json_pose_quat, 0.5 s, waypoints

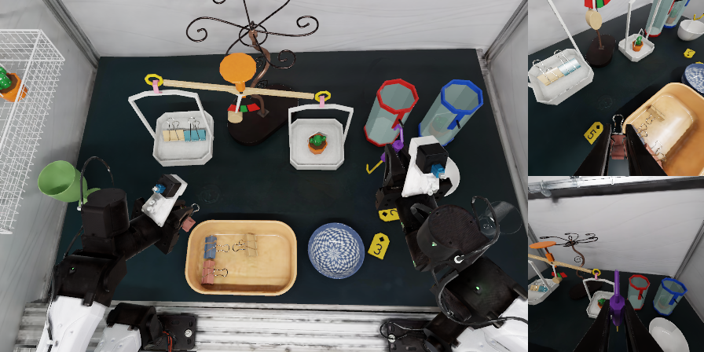R 287 -178 320, 99 15 -9, 15 -99 0, 14. L 234 216 173, 61 -46 -64, -61 -79 -2, 17. Camera 9 0 876, 39 7 -92, 2 -100 -7
{"right": {"position": [0.287, -0.178, 0.320], "rotation": [0.051, -0.735, -0.054, -0.674], "gripper": 0.014}, "left": {"position": [0.234, 0.216, 0.173], "rotation": [0.128, 0.855, -0.299, 0.404], "gripper": 0.017}}

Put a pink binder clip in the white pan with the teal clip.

{"right": {"rotation": [0.051, -0.734, -0.054, -0.675], "gripper": 0.000}, "left": {"position": [0.295, 0.260, 0.180], "rotation": [0.042, 0.884, -0.112, 0.452], "gripper": 0.010}}
